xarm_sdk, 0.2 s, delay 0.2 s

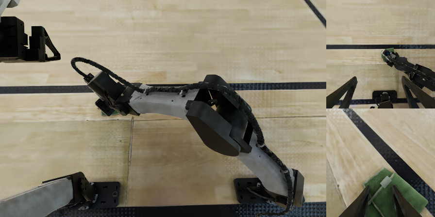R 331 268 23, 43 56 -71, 80 -61 0, 48. L 274 320 312, 47 -2 -88, 0 -100 2, 93. Camera 17 49 551, 46 -2 -89, -2 -100 1
right.set_servo_cartesian([331.4, 268.4, 22.7, 179.7, -45.1, 53.0])
right.set_gripper_position(437)
left.set_servo_cartesian([273.6, 320.2, 312.2, 179.0, -28.2, 0.3])
left.set_gripper_position(850)

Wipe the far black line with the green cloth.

right.set_servo_cartesian([235.5, 243.5, -2.3, 179.3, -34.6, 52.4])
right.set_gripper_position(439)
left.set_servo_cartesian([273.5, 320.2, 312.2, 179.0, -28.2, 0.3])
